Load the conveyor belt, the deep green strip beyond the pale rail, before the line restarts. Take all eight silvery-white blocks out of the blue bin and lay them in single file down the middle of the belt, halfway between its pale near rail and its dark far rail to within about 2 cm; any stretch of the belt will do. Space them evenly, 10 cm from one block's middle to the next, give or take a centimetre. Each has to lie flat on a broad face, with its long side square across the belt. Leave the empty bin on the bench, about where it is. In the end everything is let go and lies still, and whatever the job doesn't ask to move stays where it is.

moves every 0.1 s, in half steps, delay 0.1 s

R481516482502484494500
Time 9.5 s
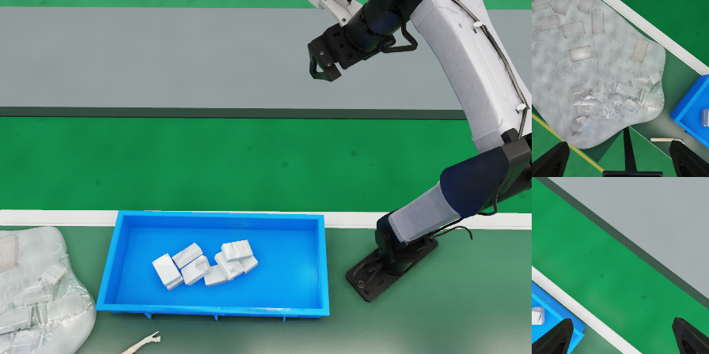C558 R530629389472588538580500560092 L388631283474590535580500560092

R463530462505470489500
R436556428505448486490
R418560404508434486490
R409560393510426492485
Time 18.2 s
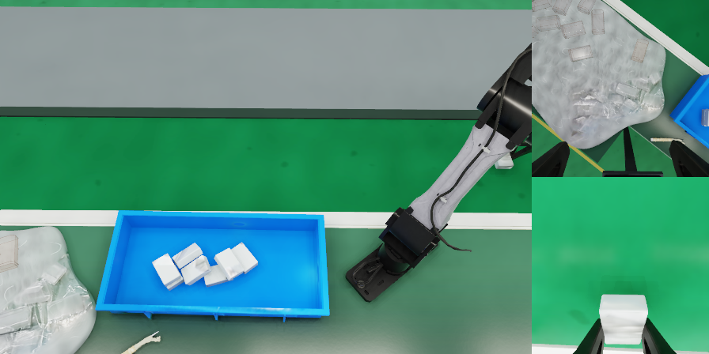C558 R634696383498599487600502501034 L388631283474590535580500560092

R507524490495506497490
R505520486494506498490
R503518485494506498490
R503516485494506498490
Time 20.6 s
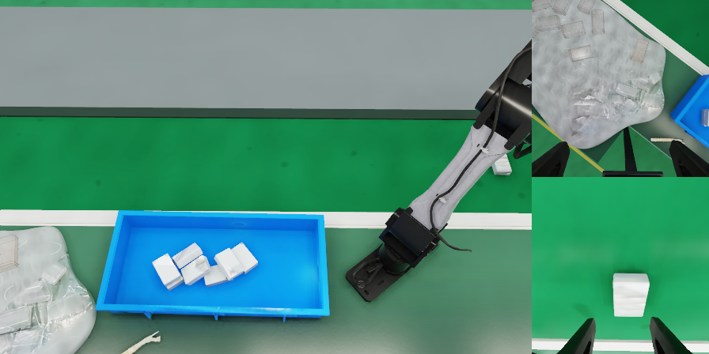C558 R627690382499599485600501501051 L388631283474590535580500560092

R295448486503490519500
R301460485503492519500
R305462486503494519505
R306460484505496518505
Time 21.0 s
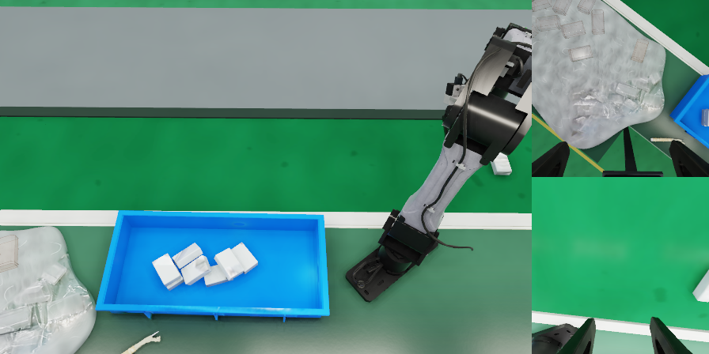C558 R597684381496599485599506512053 L388631283474590535580500560092

R307460483505498518500
R310462479505498518500
R310466475503498519500
R314466470502500518500
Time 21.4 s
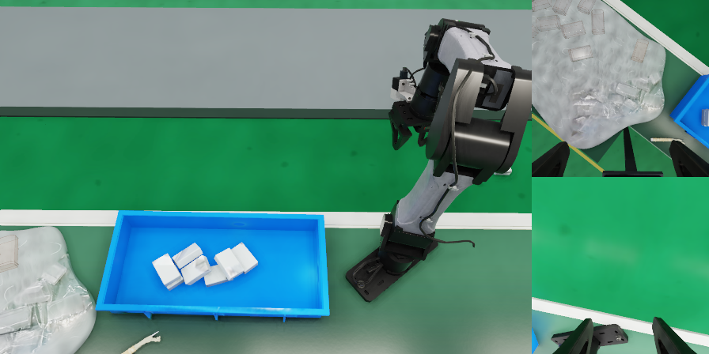C558 R569680381493599489597509523056 L388631283474590535580500560092

R318468453499500519500
R324466438499500519500
R334466416500502517500
R342466405503502517500
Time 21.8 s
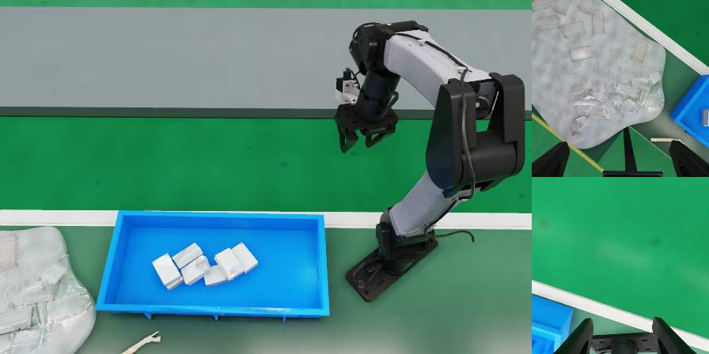C558 R541677375490599490594513533056 L388631283474590535580500560092

R352468394505502518500
R357472390507502522500
R361478388507502522500
R360482386507498525500
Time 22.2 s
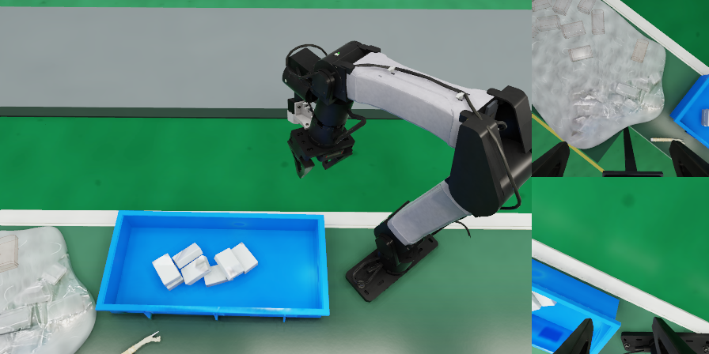C558 R518675357488599492589515543056 L388631283474590535580500560092

R362484384506496523500
R363486385506496523500
R360486386504494522500
R352482387506490523500
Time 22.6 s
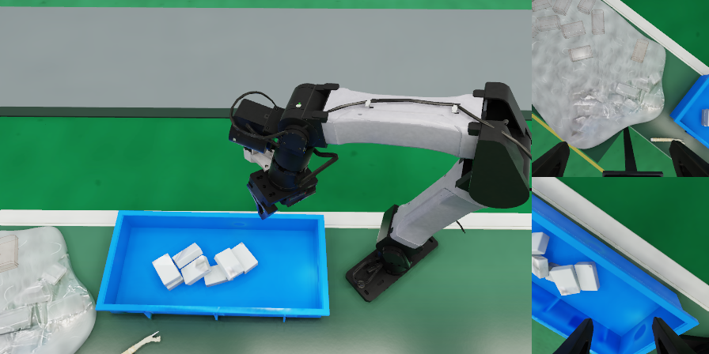C558 R501676335485598491582518554056 L388631283474590535580500560092

R363486407506492526500
R383496423504494525500
R426512456503502517500
R452518474502504511500
